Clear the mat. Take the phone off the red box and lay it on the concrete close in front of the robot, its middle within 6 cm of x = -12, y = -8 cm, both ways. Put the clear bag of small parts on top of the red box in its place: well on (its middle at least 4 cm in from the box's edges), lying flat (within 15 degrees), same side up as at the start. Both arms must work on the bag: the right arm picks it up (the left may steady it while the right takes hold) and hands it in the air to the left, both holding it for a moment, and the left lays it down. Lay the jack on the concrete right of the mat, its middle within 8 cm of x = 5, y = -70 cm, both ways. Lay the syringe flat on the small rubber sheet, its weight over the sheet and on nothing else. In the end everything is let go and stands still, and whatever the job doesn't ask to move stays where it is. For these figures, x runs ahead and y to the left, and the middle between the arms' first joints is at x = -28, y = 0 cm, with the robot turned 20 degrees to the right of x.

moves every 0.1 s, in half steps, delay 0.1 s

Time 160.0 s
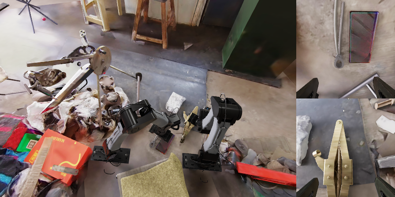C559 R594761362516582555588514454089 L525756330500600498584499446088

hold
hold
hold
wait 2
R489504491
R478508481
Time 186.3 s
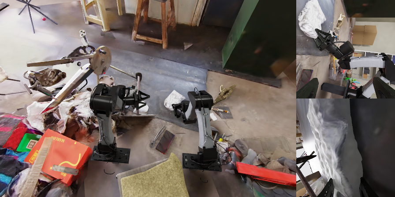C559 R557780397465563569528577443040 L506724380596522519521402507088

R484390496507478507490
R473374493513464511490
R467378486517452514490
R462390478516444516490
R457400467514440516490
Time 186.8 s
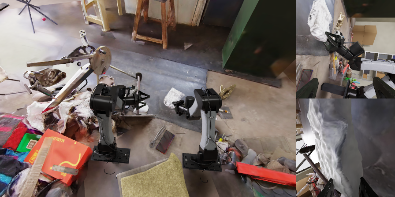C559 R554764394453563562532577445040 L506724380596522519521402507088

R454400463516438518490
R454394465520438518490
R453390469524436521490
R454384475528436521490
R455376485532438524490
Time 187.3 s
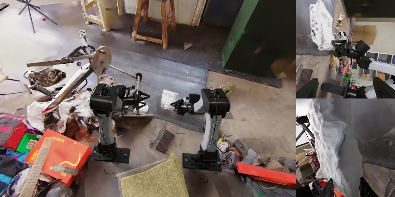C559 R549755385432561542539577451040 L506724380596522519521402507088

R459374489536440524490
R463376490535442526490
R468388495536450524490
R474398499538456522490
R481414508536470520490
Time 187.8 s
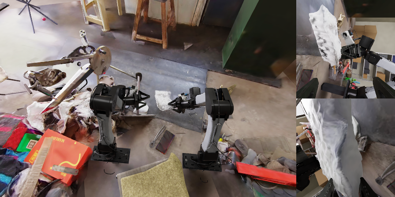C559 R542741378416552514544582464040 L506724380596522519521402507088

R487428513534480516490
R491440513529488515490
R491444511521492512490
R493446511519494512490
R493446511517494512490
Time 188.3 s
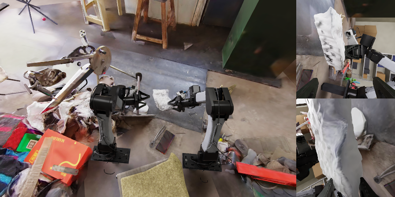C559 R540738378413548511545586475039 L506724380596522519521402507088

R493454509515494512490
R495470506509496509490
R498488502503498506490
hold
hold
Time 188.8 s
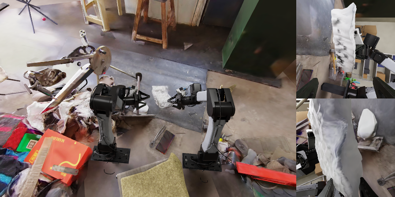C559 R539731380410542512540590483039 L506724380596522519521402507088

hold
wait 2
L517504508
L532508518496500500500
L554518524490500499500
L565526529486500498500
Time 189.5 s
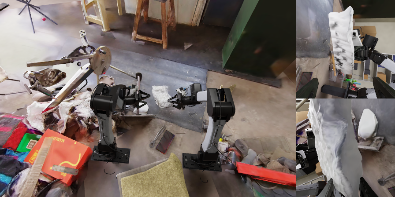C559 R539731380410542512540590483039 L508724381596521520521402505088

L555520528488498499500
L546518525490496501500
L542516523492496501500
L542514521
L538514518
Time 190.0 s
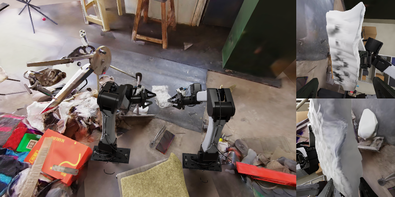C559 R539731380410542512540590483039 L517727384596522519520402509088

L529512515
L525510515
L525510515
L529510513
L529510511
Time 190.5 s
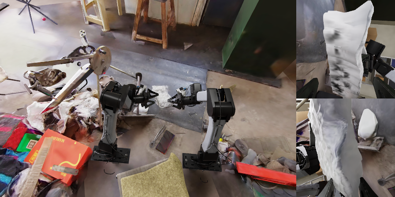C559 R539731380410542512540590483039 L520728386596522519520403511088

L529510511
L523508511500500500460
L517508510500500500460
L513508509500500500460
L513508509500502500460
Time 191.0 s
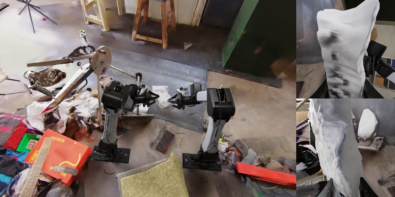C559 R539731380410542512540590483039 L523728386596522520520403511044

L513508507500502500461
L513506507500502500463
R498502496 L510506505500502500463
R496500496 L508506503500500500463
R496500496 L506504501
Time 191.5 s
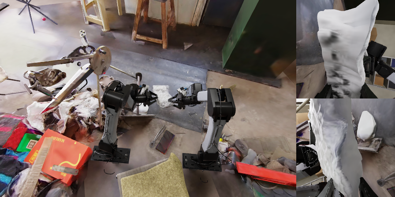C559 R541731381411543514540590482039 L524729387596521519520403510038

R495500493 L504504498
R494500495 L502504498
R494500495 L502502498
R494498495 L502502498
R494500495
R494500495
R494500495
R494498495
R494498495
R494500495
R494500495
R494500495
R494500495500498500527
R496498496500498500527
R494498495500498500523
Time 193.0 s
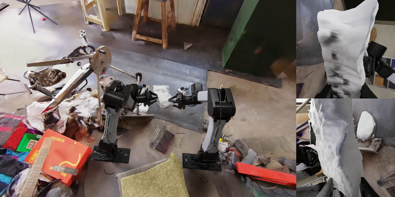C559 R541731381411543514540590482042 L524729387596521519520403511037

R506502501 L494494499
R508502503 L492494501
R508502503 L492494499
R506502503 L494494499
R506502503 L496494498
R520496500 L496494496
R534490498 L496494496
R550480501 L483490488498496504490
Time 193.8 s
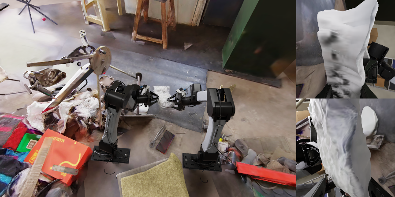C559 R539731378410542510539590480065 L526730387596522519521403511037

R565468511510504497500 L468488480495488508490
R561466517517502496500 L449476468495480513490
R553468516521500496500 L441458471500472516490
R534474518521498494500 L432452475502468518490
R522482517519500494500 L430458476502464520490
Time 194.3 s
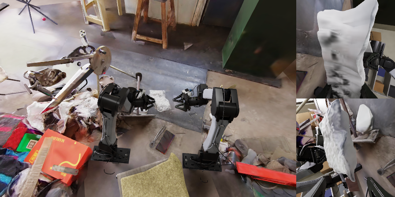C559 R548728376409541510538589476065 L518729378592531523526406521037

R515486514515500494500 L426466474500464522490
R513488509509502495500 L426470474500464522490
R513488511509502495500 L424470474502464522490
R513488511509502495500 L424472474501464524490
R511490509506502497500 L423474471501464524490
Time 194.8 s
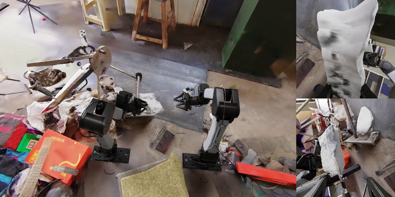C559 R549727377409541511539590480065 L504722368582545537533412534037

R507494507504502496500 L420476473501462524490
R506498505 L418478473502462522490
R504502502 L416482473502462520490
R502502502 L416486473504464521490
L416490473504464521490
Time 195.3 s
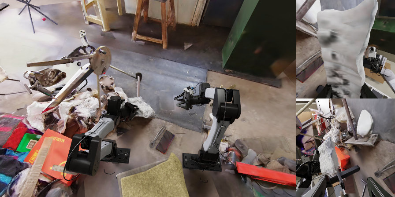C559 R551726378410542512540590482065 L489717359566556549536418545037

L414492473504466519490
L412494472504466519490
L415498471504468517490
L417500469506470517490
L417502469506472515490
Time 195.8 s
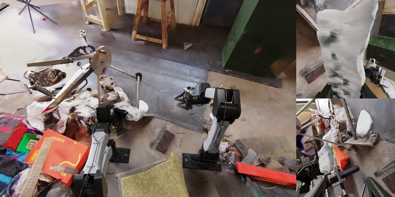C559 R551726378410542512540590482065 L472715351548562562531422554037

L421502467507474513490
L427502468511480511490
L431496470515484510490
L433494471519490510490
L436492475521494512490
